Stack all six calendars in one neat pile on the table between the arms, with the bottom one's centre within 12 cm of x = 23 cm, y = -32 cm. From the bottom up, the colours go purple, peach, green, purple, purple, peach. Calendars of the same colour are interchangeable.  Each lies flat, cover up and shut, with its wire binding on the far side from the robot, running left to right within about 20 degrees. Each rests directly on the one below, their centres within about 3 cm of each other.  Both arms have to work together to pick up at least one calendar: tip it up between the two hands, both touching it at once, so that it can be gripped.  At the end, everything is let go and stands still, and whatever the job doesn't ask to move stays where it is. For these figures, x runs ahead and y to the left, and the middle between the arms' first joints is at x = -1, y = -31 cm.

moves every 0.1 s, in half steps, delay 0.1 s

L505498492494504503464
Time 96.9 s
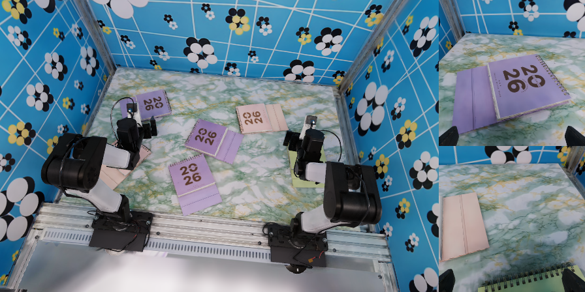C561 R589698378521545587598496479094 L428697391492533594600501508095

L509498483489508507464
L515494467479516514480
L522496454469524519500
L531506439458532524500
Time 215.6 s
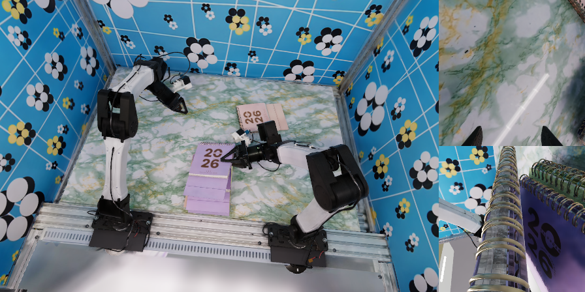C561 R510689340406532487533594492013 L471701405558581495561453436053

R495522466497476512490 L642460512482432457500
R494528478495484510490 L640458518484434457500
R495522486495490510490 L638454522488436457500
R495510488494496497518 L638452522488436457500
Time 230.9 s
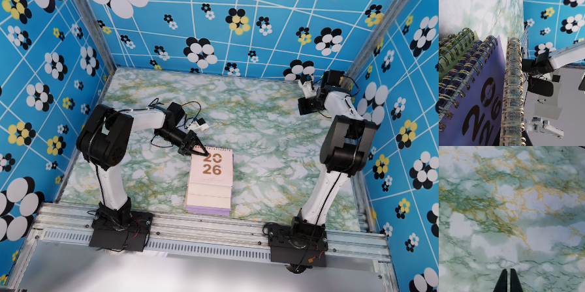C561 R592695408485584552596500528003 L494689346585530458528405488014

L497528468471504509517
L499522468471502519517
L497514470475502534531
L495508470476500548517
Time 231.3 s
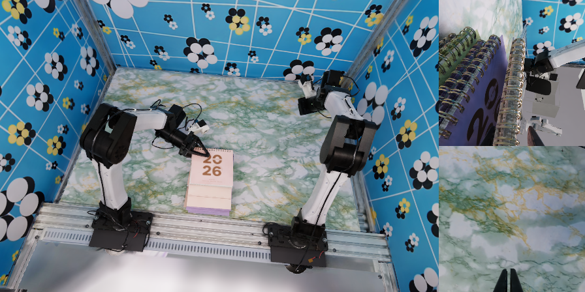C561 R592695408485584552596500528003 L495691346585530456528405489033

L482510473479498558509
L470516477479496562500
L448526474477494562500
L431532470473496563500
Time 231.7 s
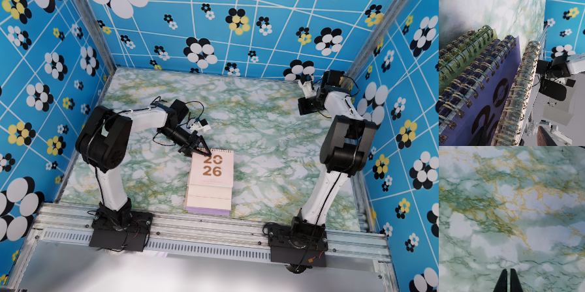C561 R592695408485584552596500528003 L494692346578547459546412486046

L415522467472496549500
L403512468473498536500
L385492466474500526500
L376470461474504520500
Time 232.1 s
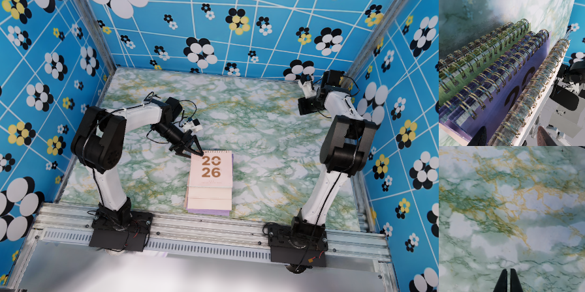C561 R592695408485584552596500528003 L485693348571559462560421488046

L398432461473506516500
L427396464473508510500
L453392468474510506500
L465402467474508506500
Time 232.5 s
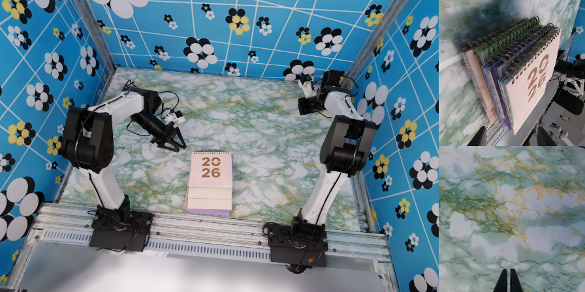C561 R592695408485584552596500528003 L471684352569564466563424487046

L471436464472506506500
L477458468474504506500
L485476463472504506500
L489486461470502507500
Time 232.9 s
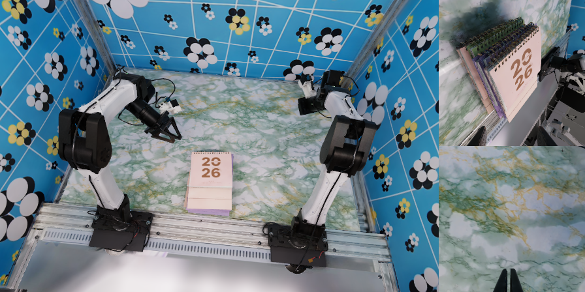C561 R592695408485584552596500528003 L468674354568565467563425481046

L491490461468502505500
L493492460468502505500
L493492462470500505500
L493492464470500505500
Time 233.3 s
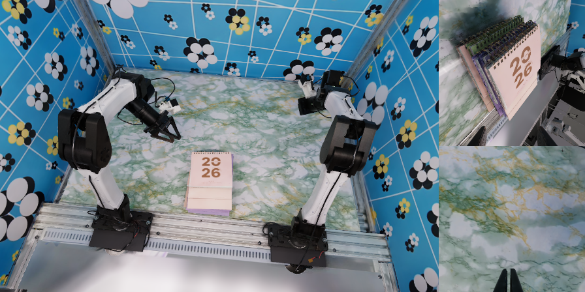C561 R592695408485584552596500528003 L468674354568565466563425481046

L493492464470500505500
L493492464470500507500
L493492464470500507500
L493492464470500505500
L495492464470500505500
L495492464470500505500
L495492464470500505500
L495492464470500505500
L495492464470500505500
L495492466470500505500
L495494470474500504500
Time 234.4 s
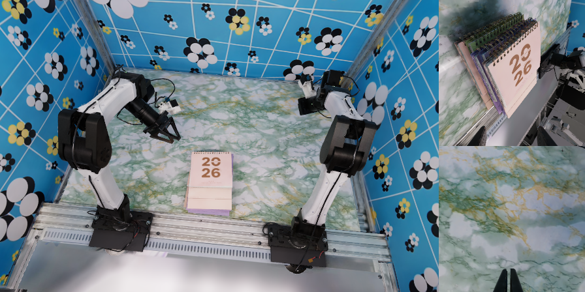C561 R592695408485584552596500528003 L468674353567565464563425483046

L496496474478500504500
L496496476480500504500
L496496478480500504500
L496496478482500504500
